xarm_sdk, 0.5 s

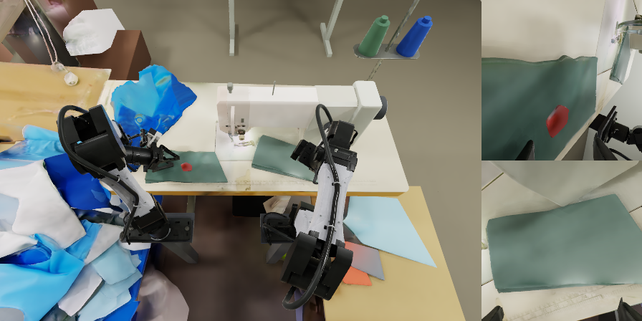R 199 -249 358, 50 8 -86, -41 -86 -32, 87. L 231 202 278, 17 -80 -58, 11 -57 82, 43. Camera -193 -32 1077, 47 0 -88, 1 -100 1
right.set_servo_cartesian([199.5, -249.1, 357.5, -159.7, -23.2, -33.7])
right.set_gripper_position(808)
left.set_servo_cartesian([231.4, 202.1, 278.0, 125.2, -0.4, 11.8])
left.set_gripper_position(401)

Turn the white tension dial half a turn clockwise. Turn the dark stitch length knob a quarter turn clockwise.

right.set_servo_cartesian([211.7, -285.2, 371.9, -172.4, -41.9, -14.7])
right.set_gripper_position(815)
left.set_servo_cartesian([239.9, 172.4, 313.0, 139.4, -10.1, 23.3])
left.set_gripper_position(411)
